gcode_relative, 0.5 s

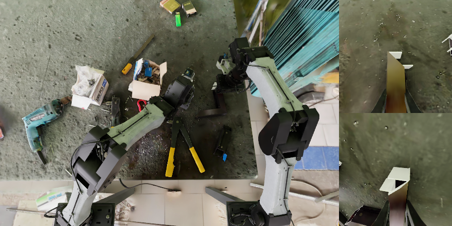R 472 -214 40, -2 20 -98, 14 -97 -20, 24. L 477 -62 28, 60 -33 -73, -49 -87 -1, 23. Camera 157 3 751, 29 0 -96, -1 -100 0

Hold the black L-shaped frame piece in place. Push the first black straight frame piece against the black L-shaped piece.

T1 G91 G1 X0.0 Y0.0 Z0.0 A0.0 B0.0 C0.0 S0.0
T2 G91 G1 X-13.6 Y-16.6 Z0.2 A-0.2 B0.2 C18.5 S0.0
